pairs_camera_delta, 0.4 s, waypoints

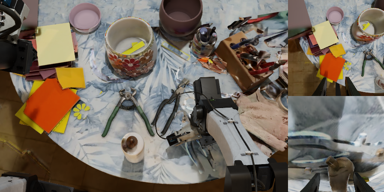R 183 108 864, 13 30 94, -35 -88 33, 56. L -265 -97 644, 12 -17 98, 97 21 -9, 32. Camera 870, 0 -33 -94

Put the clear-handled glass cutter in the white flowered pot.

R: position x=-1 y=-1 z=+0 rotation rx=-0.1 ry=+0.3 rz=-0.3 grip=-43 | L: position x=+0 y=+0 z=+0 rotation rx=+0.1 ry=+0.0 rz=+0.0
